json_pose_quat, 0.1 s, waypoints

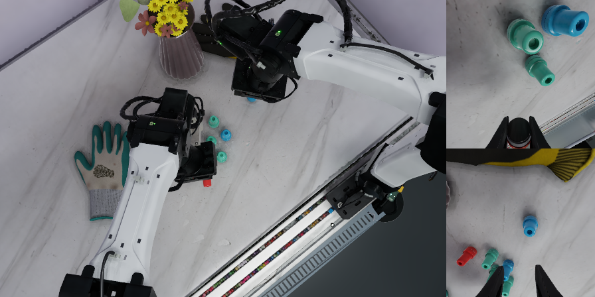R 310 -203 99, 12 6 -99, -73 -68 -13, 36. L 236 -22 63, -29 -18 -94, -49 -82 30, 24. Camera 151 -5 773, 14 -11 -98, -61 -79 0
{"right": {"position": [0.310, -0.203, 0.099], "rotation": [0.051, -0.915, 0.399, -0.044], "gripper": 0.036}, "left": {"position": [0.236, -0.022, 0.063], "rotation": [0.127, 0.946, -0.272, -0.118], "gripper": 0.024}}

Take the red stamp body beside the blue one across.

{"right": {"position": [0.255, -0.136, 0.111], "rotation": [0.171, -0.876, 0.418, -0.170], "gripper": 0.037}, "left": {"position": [0.260, 0.008, 0.083], "rotation": [0.175, 0.961, 0.067, -0.204], "gripper": 0.013}}
